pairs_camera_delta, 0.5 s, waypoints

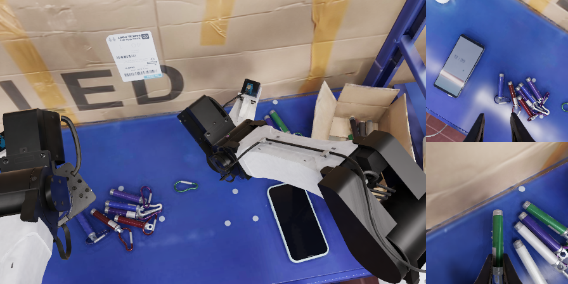R 62 -23 831, 23 -24 94, 94 31 -15, 13. L -241 96 622, -27 18 95, 75 -57 33, 32. Camera 748, 0 -48 -88

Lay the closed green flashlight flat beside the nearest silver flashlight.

R: position x=+2 y=+10 z=+12 rotation rx=-1.5 ry=+1.0 rz=-0.5 grip=-13 | L: position x=+0 y=+0 z=+0 rotation rx=-0.1 ry=-0.1 rz=+0.0 grip=+1
